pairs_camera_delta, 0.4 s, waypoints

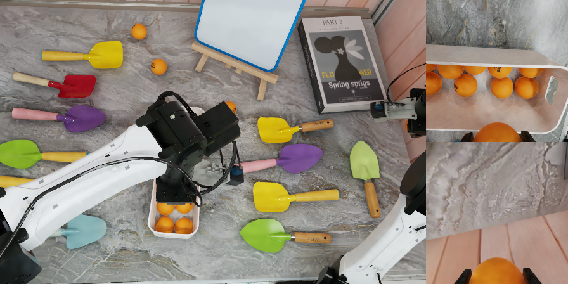R 473 -38 913, 16 36 92, 13 -93 34, 39. L -68 83 730, -8 38 92, 2 92 -38, 39. Camera 856, 9 -39 -92

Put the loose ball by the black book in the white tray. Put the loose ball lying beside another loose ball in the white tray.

R: position x=+0 y=-1 z=-7 rotation rx=+0.0 ry=+0.4 rz=-0.2 grip=-4 | L: position x=-6 y=+30 z=-1 rotation rx=-1.4 ry=+0.1 rz=+4.1 grip=-3
